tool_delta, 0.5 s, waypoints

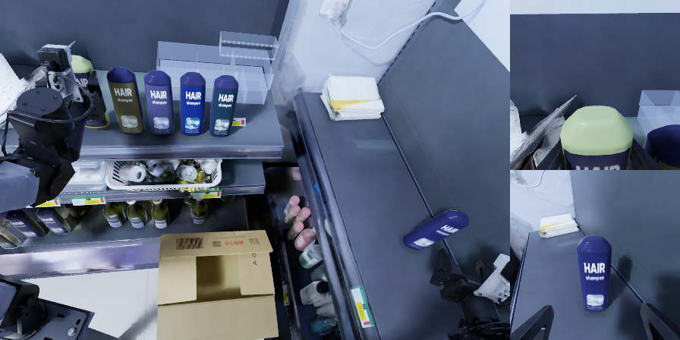R 572 535 186, 27 18 95, 96 0 -27, 85. L -273 441 478, -16 0 99, 99 0 16, 55. Camera 698, 16 82 55, 98 -20 0

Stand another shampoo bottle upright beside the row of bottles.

R503499565500500501499 L476507500497493498460
